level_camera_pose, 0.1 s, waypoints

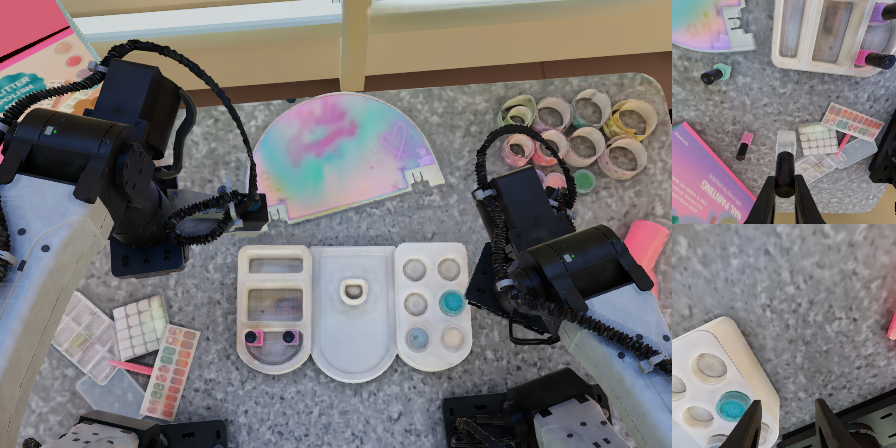R 197 729 108, 7 99 8, 92 -3 -40, 38. L -179 655 152, -1 100 -2, 14 -2 -99, 14. Camera 815, 0 97 25, 100 0 0
R549682277507599508592497460038 L455664288499600498514498401014

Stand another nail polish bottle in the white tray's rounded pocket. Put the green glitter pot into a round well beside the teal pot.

R554680286504599514594501466047 L463658278500600499524499403007
